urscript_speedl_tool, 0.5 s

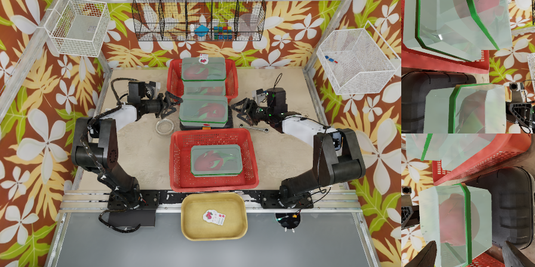R 146 745 528, -76 47 44, 51 86 -5, 68. L -112 738 558, 83 42 37, 46 -89 -3, 73. Camera 887, -1 87 49, 100 1 0

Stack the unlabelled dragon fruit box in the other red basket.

speedl(in_tool([0.001, 0.003, 0.008, 0.01, 0.01, 0.02]), a=5) # right
rq_move(66) # right
speedl(in_tool([0.000, 0.000, 0.000, 0.00, 0.00, 0.00]), a=5) # left
rq_move(56) # left
